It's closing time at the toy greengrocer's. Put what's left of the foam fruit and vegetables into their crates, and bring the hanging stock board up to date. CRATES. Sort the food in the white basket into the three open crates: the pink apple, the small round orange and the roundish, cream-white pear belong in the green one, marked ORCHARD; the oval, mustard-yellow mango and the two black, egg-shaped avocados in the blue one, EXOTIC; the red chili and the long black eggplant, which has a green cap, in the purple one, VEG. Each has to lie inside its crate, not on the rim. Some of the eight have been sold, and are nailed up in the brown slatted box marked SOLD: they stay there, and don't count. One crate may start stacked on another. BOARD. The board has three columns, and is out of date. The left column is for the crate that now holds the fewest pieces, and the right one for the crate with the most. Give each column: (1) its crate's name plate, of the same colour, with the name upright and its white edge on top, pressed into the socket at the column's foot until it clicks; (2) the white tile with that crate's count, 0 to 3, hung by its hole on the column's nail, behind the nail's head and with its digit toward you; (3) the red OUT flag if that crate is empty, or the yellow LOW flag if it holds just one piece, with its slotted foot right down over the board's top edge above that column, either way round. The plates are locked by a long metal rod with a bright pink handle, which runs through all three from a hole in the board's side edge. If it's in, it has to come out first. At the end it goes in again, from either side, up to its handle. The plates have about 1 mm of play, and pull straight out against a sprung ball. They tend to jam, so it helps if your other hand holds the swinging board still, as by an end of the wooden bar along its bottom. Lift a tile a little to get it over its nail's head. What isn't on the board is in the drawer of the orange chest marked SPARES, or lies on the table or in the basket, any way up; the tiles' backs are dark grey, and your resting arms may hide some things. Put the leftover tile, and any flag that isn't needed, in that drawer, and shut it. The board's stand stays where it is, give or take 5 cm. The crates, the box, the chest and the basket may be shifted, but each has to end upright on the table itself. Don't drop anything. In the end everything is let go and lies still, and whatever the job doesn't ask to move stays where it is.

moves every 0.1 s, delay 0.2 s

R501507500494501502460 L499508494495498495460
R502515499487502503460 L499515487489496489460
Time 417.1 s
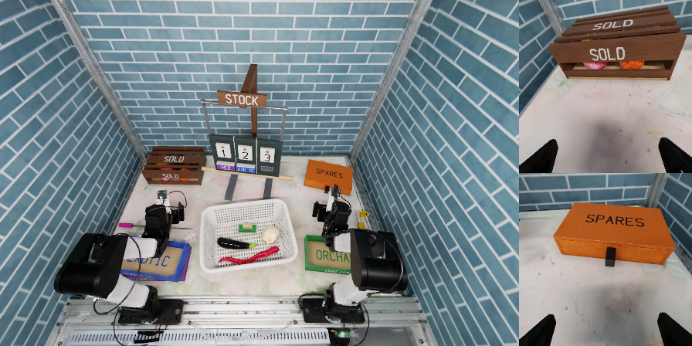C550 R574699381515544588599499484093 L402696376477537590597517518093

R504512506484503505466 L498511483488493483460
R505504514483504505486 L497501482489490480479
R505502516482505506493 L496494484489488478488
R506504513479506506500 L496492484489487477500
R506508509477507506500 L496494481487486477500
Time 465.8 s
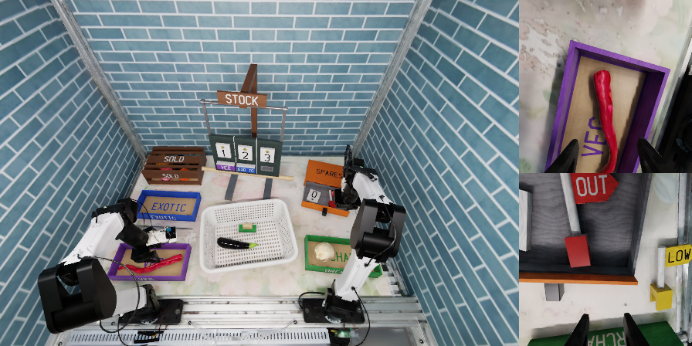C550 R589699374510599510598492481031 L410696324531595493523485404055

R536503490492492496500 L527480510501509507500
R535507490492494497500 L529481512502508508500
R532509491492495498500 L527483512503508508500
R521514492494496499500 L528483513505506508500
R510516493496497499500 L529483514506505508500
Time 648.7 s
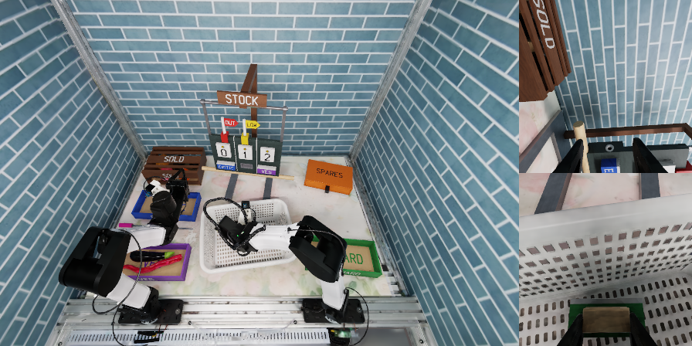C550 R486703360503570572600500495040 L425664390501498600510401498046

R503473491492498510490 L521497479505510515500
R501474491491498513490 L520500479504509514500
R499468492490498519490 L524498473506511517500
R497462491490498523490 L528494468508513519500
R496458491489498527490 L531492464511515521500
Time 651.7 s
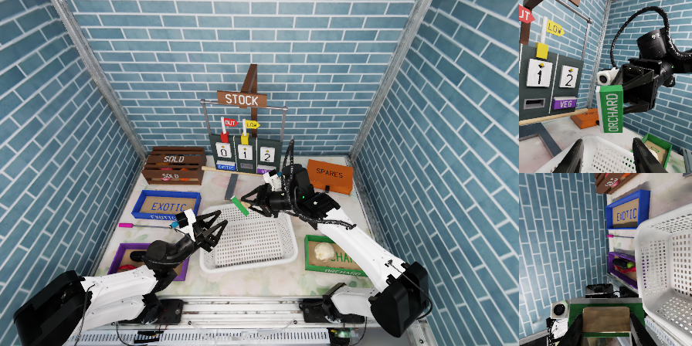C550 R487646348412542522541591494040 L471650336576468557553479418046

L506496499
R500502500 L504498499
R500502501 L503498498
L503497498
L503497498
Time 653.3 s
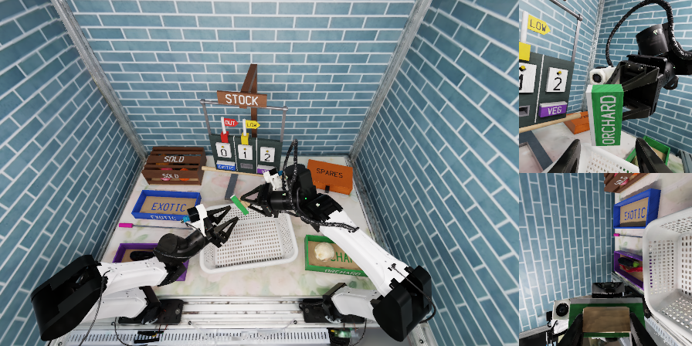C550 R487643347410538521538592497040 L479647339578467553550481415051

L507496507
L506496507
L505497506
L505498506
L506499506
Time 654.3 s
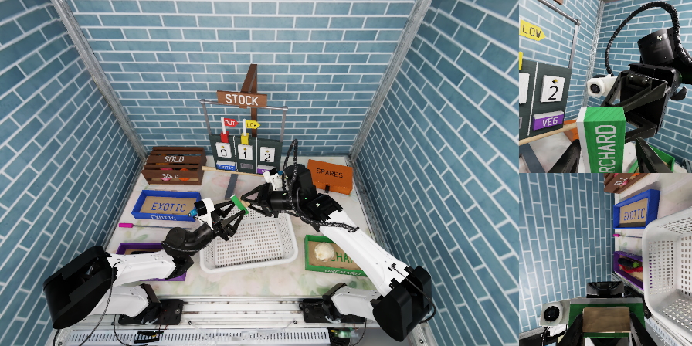C550 R487643347410538522538592497040 L484644342577465553550481415051

L500503502
L500503502
L500503502
L500503502
L500503501
L500502501
hold
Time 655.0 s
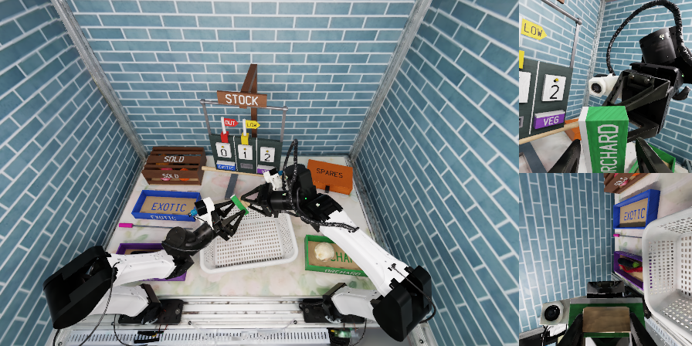C550 R487643347410538522538592497040 L484644342577466554551481416051

hold
hold
hold
L500500500500501500460
L500500500500501500460
L501499499500501500467
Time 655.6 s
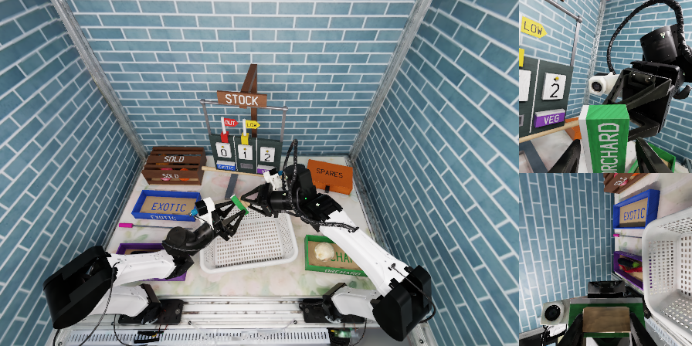C550 R487643347410538521538592497040 L484645343577467555551480416042

L502499497501502500468
L502499498501502500468
L501499498501502500468
L501499498
L502499497
L502499497
L502499497
L502499497
L502499497
L501499497
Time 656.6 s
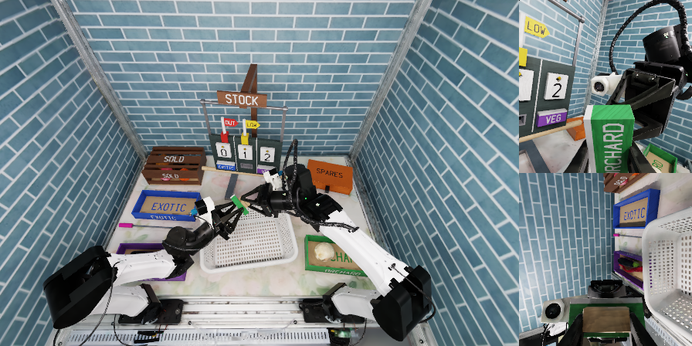C550 R487643347410538521538592496040 L484645343576467555552480417033

L501499498
L501499498
L501499498
hold
hold
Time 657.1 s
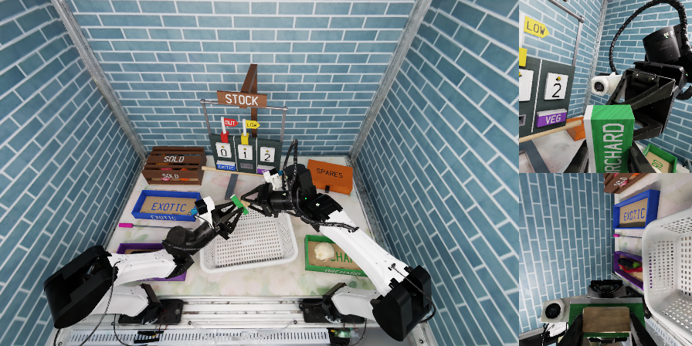C550 R487643347410538522538592496040 L484645343577467555551480417033

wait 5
R500500499500499500537
R500500499500499500537
R500500499500499500533
L495500506498495498490
L494501509497493498490
L494501509497493498490
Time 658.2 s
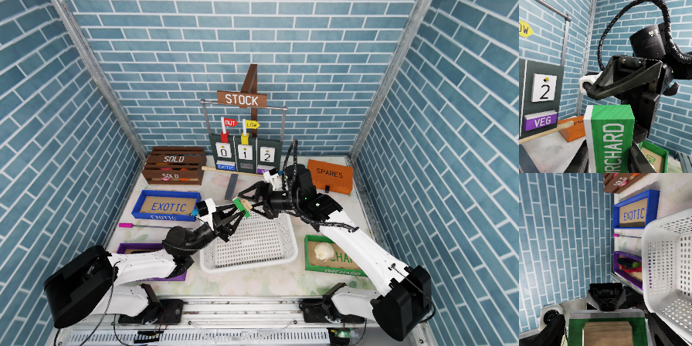C550 R487643347410538522538592497076 L486644340581466549546483413033

L494502509497494499490
R511495497 L495502508497495499490
R521490495 L496502506498496499490
R530486491 L497502504
R533482485 L499502502
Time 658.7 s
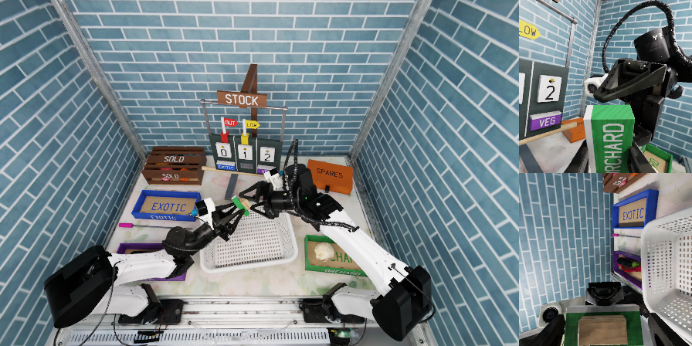C550 R489644348410539522539592496076 L485644342578466552549482415033

R528487489499502500500 L500504503501498502490
R523496495496505499500 L500505505503496505490
R519505502493509498500 L499505506504494506490
R520509506491511498500 L499504507506492507490
R523511513490516498500 L500507512508488512490
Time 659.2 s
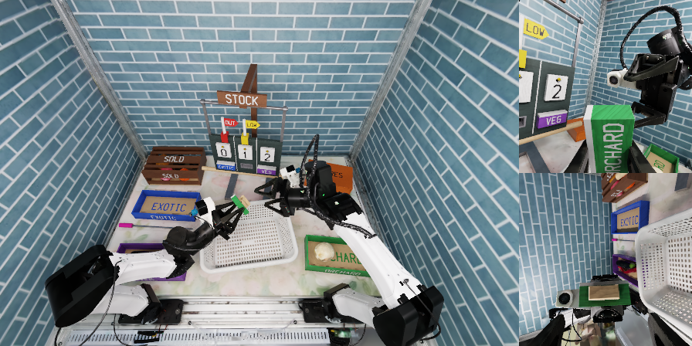C550 R500639348412539526539592493076 L484645343576466555553482417033

R526514519488521498500 L501510516510485516490
R527518523487524498500 L503512519512483519490
R528521524486525499500 L503511520513483520490
R528525526485526499500 L503511520513482521490
R528527528485527500500 L502509520513482522490
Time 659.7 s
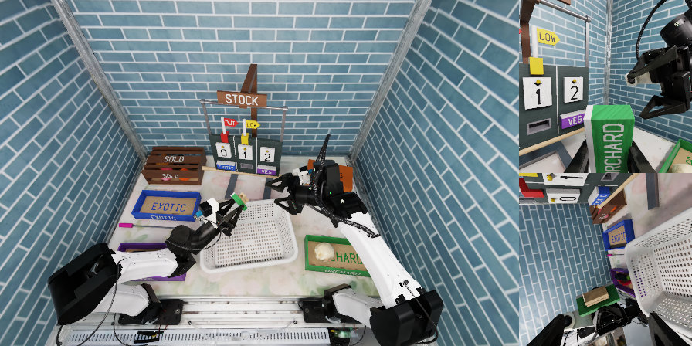C550 R509642355419544539537590476076 L483647348571470564566498425033

R528527530486527500500 L502509520513483523490
R528529532486528501500 L501509520512483523490
R529529533487528501500 L501511519512483524490
R529528532488528502500 L502511519511483525490
R530527533489529502500 L502510519511484525490
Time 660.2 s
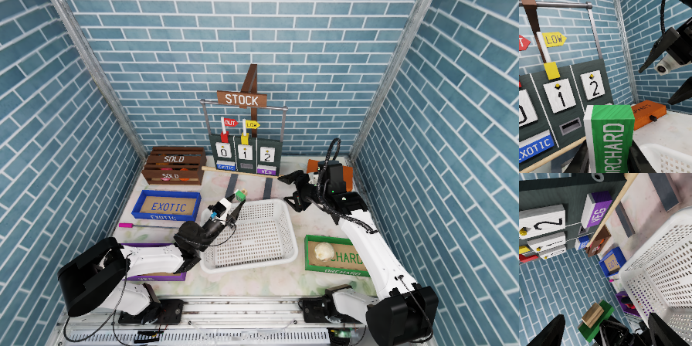C550 R520650365434553553527583451076 L483650355563476574578526443033

R530527533490529502500 L502509519510484525490
R530526535492530503500 L501510518509485526490
R530526537493530503500 L501511518509485526490
R526531537493528503500 L501510517508486526490
R523535536493525503500 L501510516507487525490
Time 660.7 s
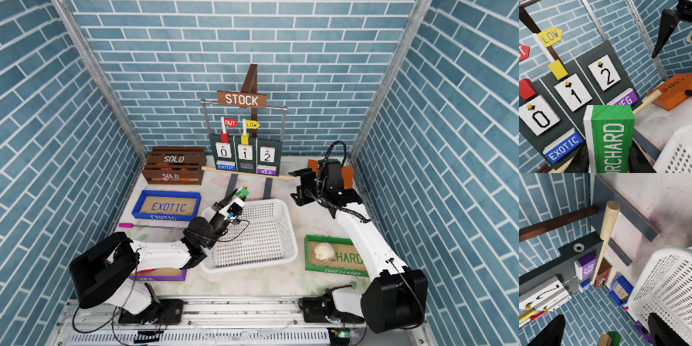C550 R530659376451560564507576435076 L483654362553483583576554463033

R517530528495519502500 L501507512505490520490
R508526524497513501500 L501507512505490521490
R499522523500508501500 L502509514505490523490
R494522525501505501500 L503510516505489525490
R491522527501504500500 L502511517505488527490
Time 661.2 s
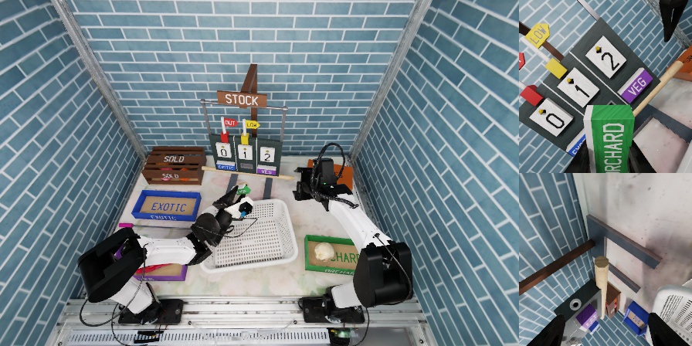C550 R535670387465565567492569428076 L482656367543489589564574479033

R490517524502503500500 L501510517505488528490
R490510522504503500500 L501510516505488528490
R492504521505503501500 L500510518504488528490
R492502520505503501500 L499510519503488529490
R493500516504503501500 L500510520502488529490
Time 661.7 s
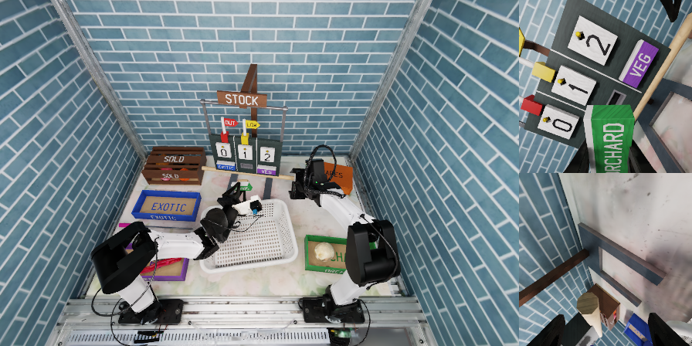C550 R533681395466567566491567426076 L482660373532494595540591492033

R495498510504503501500 L500510521502488529490
R497496506503503500500 L501510526501489526490
R498495505503503500500 L502510528500490524490
R498497504502502500500 L501507523500493517490
R498496503502502500500 L498504521500496511490
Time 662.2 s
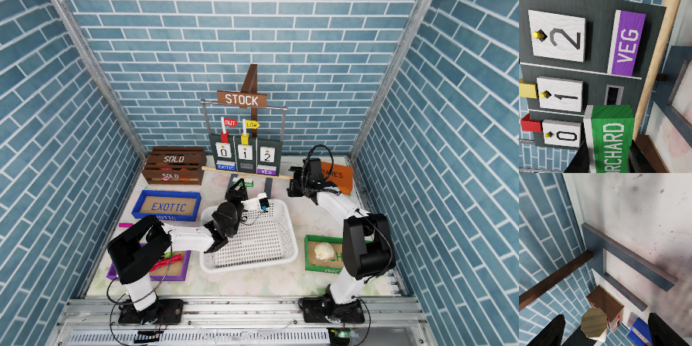C550 R532682398466566567490569428076 L484662381520498598511599500033

R498497503 L498503520499498507490
R499498502 L499501516499499504490
R500499502 L501501516
L503502514
L504503514
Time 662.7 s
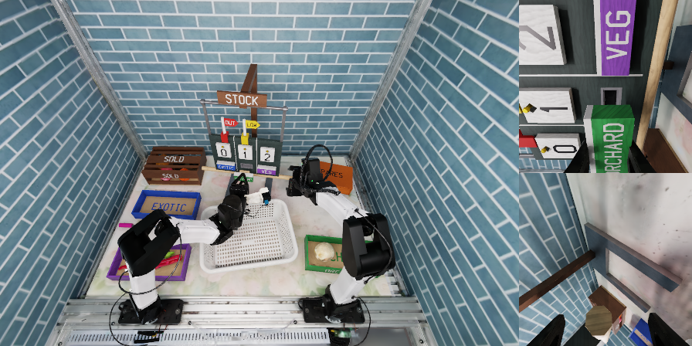C550 R531681399468565569489570429076 L484663387514499599500600501033

L503503513
L504502512
L504501512
L505501513
L504502511499503501490
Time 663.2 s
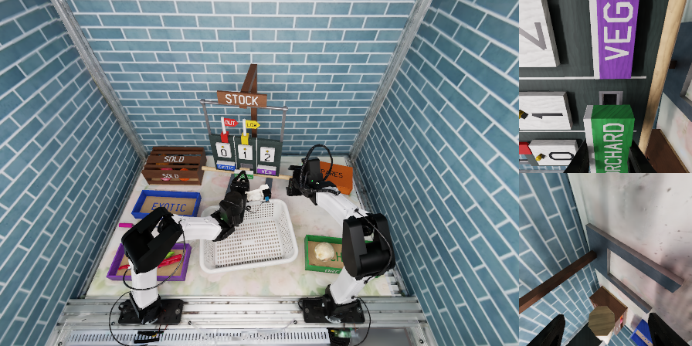C550 R531681399468564569488570430076 L484663391513499599499600501033

L504502509499503501490
L503502506499503501490
L503501505
L503501505
L503501505
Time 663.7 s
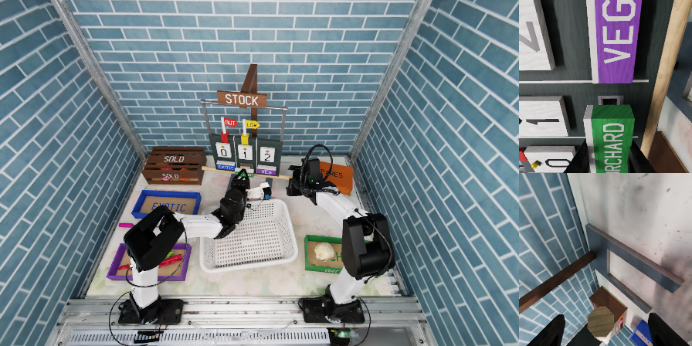C550 R531681399468565569488570429076 L484664393513500599499600501033

L502501504
L502501502
L502501501
hold
hold
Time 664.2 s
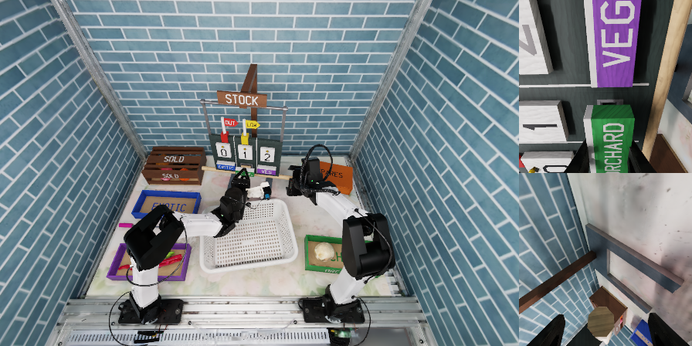C550 R531681399468565569488570429076 L485664394515500599499600500033

hold
hold
R500500499500500500460
R500500499500500500460
R500500499500500500460
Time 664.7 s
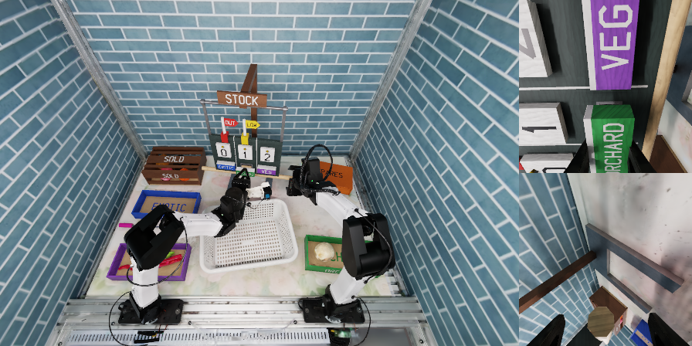C550 R531681399468565569488570429067 L485664394515501599498600500033

R500500499500500500464
R500500499500500500473
R500502498499500500484
R500502498499500500483
R500502498499500500483
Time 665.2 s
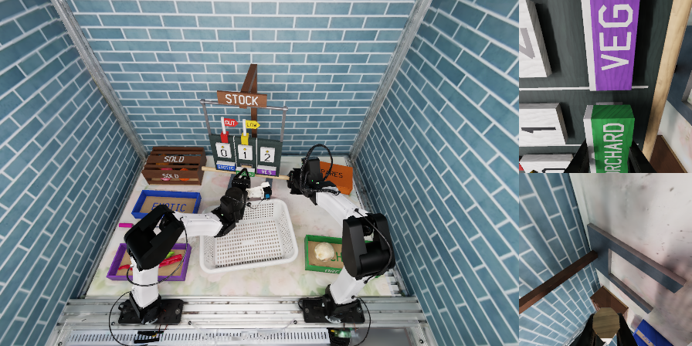C550 R531681400468564570488570430018 L485664394515501599498600500033

R500502498
R500502498
R500502498
R500502498
R500502498
R500502498
R500502498
R500502498
R500502498
R500502498
R500502499
R500502498
R500502498
R500502495
R499502492
R499502488
R498502486
R499502490
R500502494
R500502497 L500500503
R500502498 L500500506
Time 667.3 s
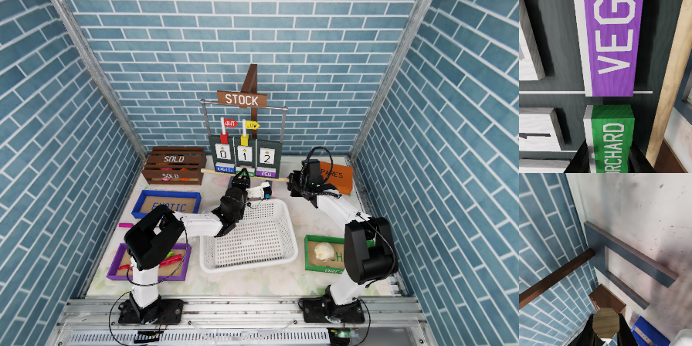C550 R531680397467564569488570429018 L485664394515501599498600500033

R502502502 L500500509
R503502505 L501500510
R503502505 L501500508
R503502508 L501500508500500500490
R504502511 L501500508
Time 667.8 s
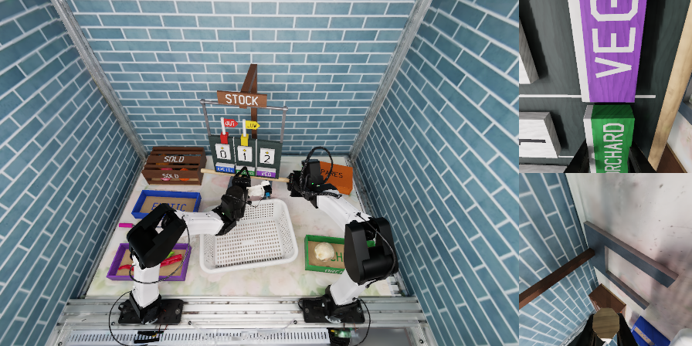C550 R531680397467564569488570429018 L485664396514500599499600500033

R504502512 L500500508
R503501510 L500500509
R503501507 L500500509
R503502506 L500500509
R503502504 L500500507
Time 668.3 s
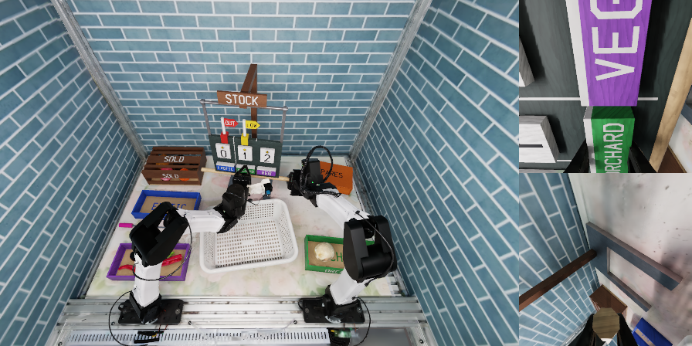C550 R531681398468564570488571430018 L485664399514500599499600500033

R502502503 L500500506
R502502502 L500500505
R501502501 L500500505
L499500504
L499500503
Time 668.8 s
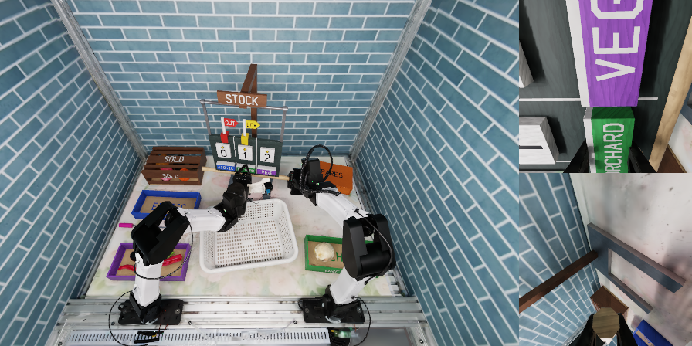C550 R531681400468564570488571430018 L486664400513500599499600500033

R501502499 L499500502
R501501498 L499500502
R501501498
R501501498
R501501498
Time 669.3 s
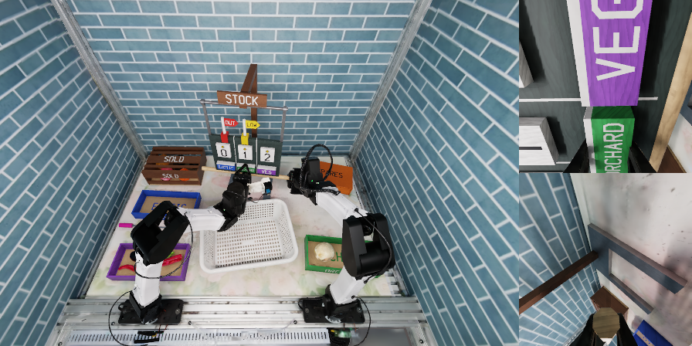C550 R531681400468564570488571430018 L486664400514500599499600500033

R501501498
R500501498
R501501498499500500523 L500500501499500500514
R501502498499500500523 L500500501499500500514
R500501498500500500520 L499500501499499500513
R500494505504501500500 L501505497
R500494505504501500500 L502506496
R500494505504501500500 L502506496
R500494505504501500500 L502506485499500501500
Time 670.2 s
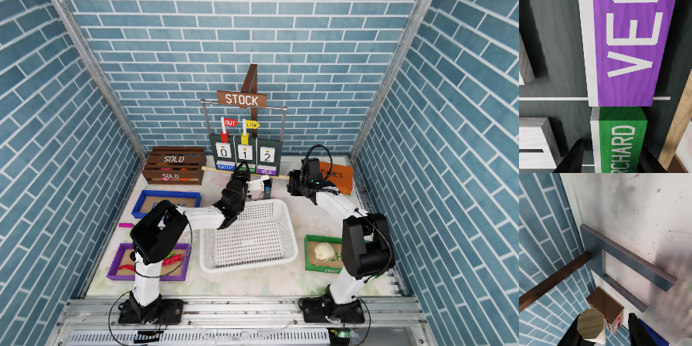C550 R531683398468567567489568427040 L485663402514500599500600500045

R500494505504501500500 L501505475
R500494505504501500500 L499505466
R500494504504501500500 L496495461502501499500
R500494504503500501500 L488498467498500496500
R500495503 L481502474494498492500
R499496502 L474502481492496487500
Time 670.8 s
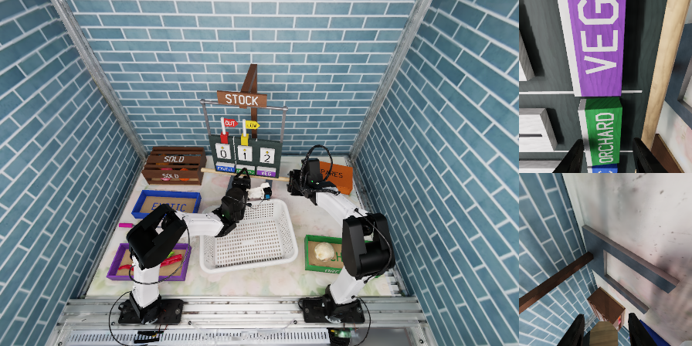C550 R531682399468566568489569428040 L485667393515503599498600498046

R499497501 L472503482490495486500
R499498500 L465507484488493483500
R499498500 L458511487486491481500
R499498500 L452512490485489480500
L450513491484487479500
